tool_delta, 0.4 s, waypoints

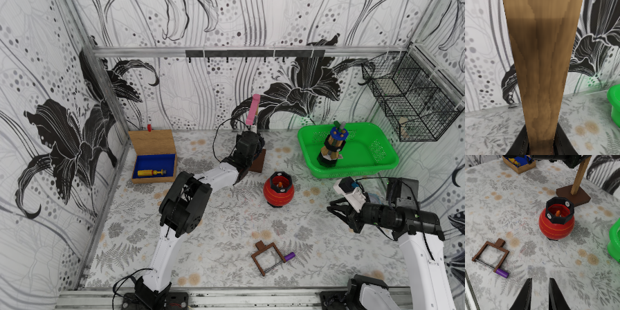R 296 686 358, -63 59 50, 63 1 77, 20. L 79 726 709, 23 19 95, 97 0 -24, 20. Camera 919, 0 78 63, 100 0 0

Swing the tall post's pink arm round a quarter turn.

R499500500500500500499 L494502502500503500480
